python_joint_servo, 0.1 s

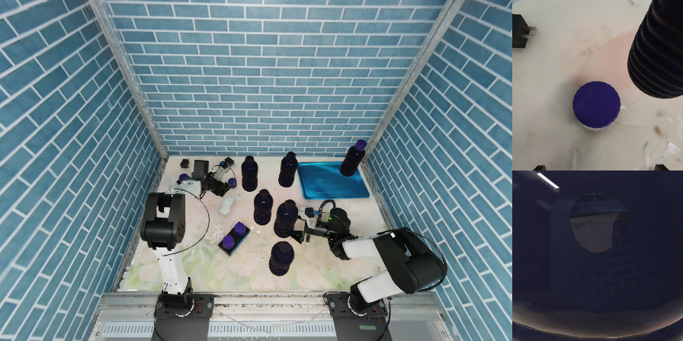R joints 19 88 18 58 -54 -11, 257 -72 131, 28 95 -13, 96 -28 0, 74. L joints -3 112 73 -11 23 27, 486 207 72, 55 -44 -71, -63 -78 0, 67. Camera -115 70 882, 65 -2 -76, -1 -100 2
right.servo_j([0.333, 1.531, 0.309, 1.006, -0.940, -0.189])
right.gripper.move(0.074)
left.servo_j([-0.056, 1.958, 1.266, -0.195, 0.406, 0.472])
left.gripper.move(0.067)

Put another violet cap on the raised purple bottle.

right.gripper.move(0.035)
left.servo_j([-0.048, 1.998, 1.359, -0.276, 0.460, 0.524])
left.gripper.move(0.068)
